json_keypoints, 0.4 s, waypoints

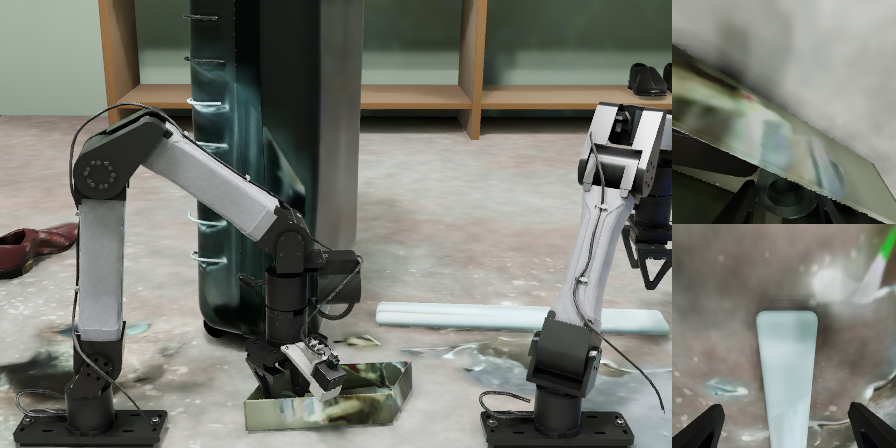R 343 -547 106, -1 1 -100, -100 8 1, 92. L 48 55 33, -1 2 -100, -64 76 2, 45. Camera -1019 -22 663, 94 0 -33, 1 -100 0
{"right": {"points": [343.2, -547.8, 225.6, 398.2, -551.3, 105.2, 286.9, -542.0, 105.9]}, "left": {"points": [49.0, 52.1, 153.5, 27.2, 79.4, 34.2, 69.1, 29.6, 32.8]}}

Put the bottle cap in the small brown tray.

{"right": {"points": [343.0, -547.7, 225.7, 398.3, -551.5, 105.4, 286.7, -542.1, 105.9]}, "left": {"points": [48.9, 52.1, 154.5, 23.3, 85.9, 35.3, 74.8, 24.6, 33.7]}}
